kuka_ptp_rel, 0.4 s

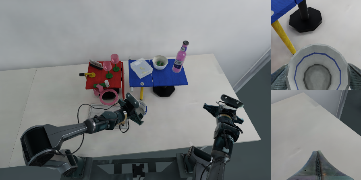R joints -31 37 -32 -1 34 2, 197 -418 252, 71 -44 -55, -51 -86 2, 0. L joints -52 89 -44 72 7 -74, 245 -28 170, 53 -58 -62, -77 -63 -7, 79. Camera -123 11 916, 54 -3 -84, -4 -100 1

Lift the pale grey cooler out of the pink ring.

L: PTP_REL {A1 5.49, A2 9.18, A3 -1.12, A4 7.19, A5 -11.60, A6 -1.45}
L: GRIP(66.1)
